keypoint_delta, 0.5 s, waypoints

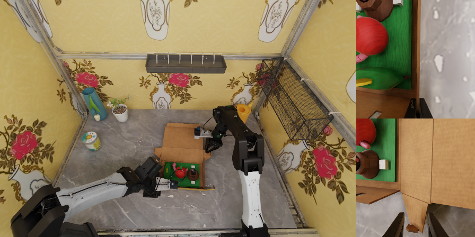R 167 782 475, -39 87 -29, 5 33 94, 27. L -67 784 277, 39 90 20, -6 25 -97, 2. Camera 845, 1 75 66, 100 -1 0

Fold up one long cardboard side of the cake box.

R500500500500498496500502504 L502494540493501439494513432
